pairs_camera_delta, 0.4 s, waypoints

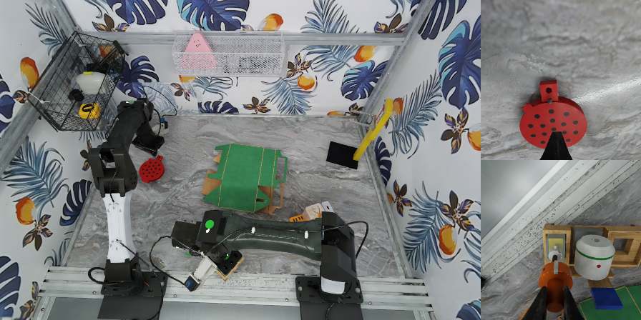R -50 286 724, 3 57 82, -74 -54 40, 17. L -347 -26 1026, 1 58 82, 93 30 -22, 0. Camera 903, -1 -56 -83

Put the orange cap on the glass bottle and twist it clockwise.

R: position x=+2 y=+6 z=+4 rotation rx=+0.0 ry=+0.5 rz=+0.8 grip=-13 | L: position x=+0 y=+0 z=+0
